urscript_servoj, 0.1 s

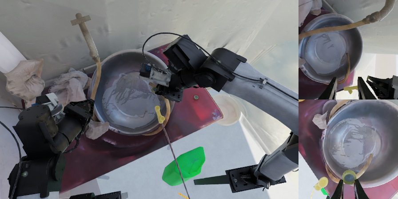R joints 42 104 102 -57 -11 -25, 317 15 221, 25 48 -84, 93 -36 7, 18. L joints -2 50 50 -34 21 -58, 284 239 251, 76 -39 -52, 29 -51 81, 35. Camera 36 98 771, 42 -7 -91, -17 -98 0
servoj([0.7264, 1.8072, 1.7870, -1.0033, -0.1934, -0.4387]) # right
rq_move(204) # right
servoj([-0.0301, 0.8751, 0.8751, -0.5913, 0.3750, -1.0061]) # left
rq_move(159) # left

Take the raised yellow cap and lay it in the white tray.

servoj([0.7535, 2.0248, 2.1418, -1.1516, -0.5126, -0.7113]) # right
rq_move(213) # right
servoj([-0.1749, 0.9333, 0.9211, -0.4878, 0.4862, -1.0098]) # left
rq_move(161) # left
